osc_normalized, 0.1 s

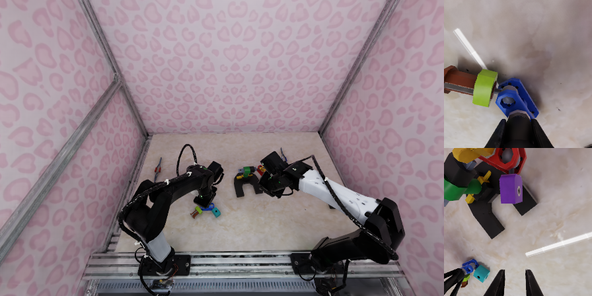R 262 -110 141, 28 22 -93, -49 -80 -34, 20. L 241 145 50, 0 1 -100, 89 -46 0, 25. Camera -133 67 872, 66 0 -75, -1 -100 -1

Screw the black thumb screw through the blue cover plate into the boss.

[0.000, 0.000, 0.000, 0.000, 0.000, 0.000, 0.58, 0.001, -0.001, 0.003, -0.022, 0.012, 0.001, 1.00]
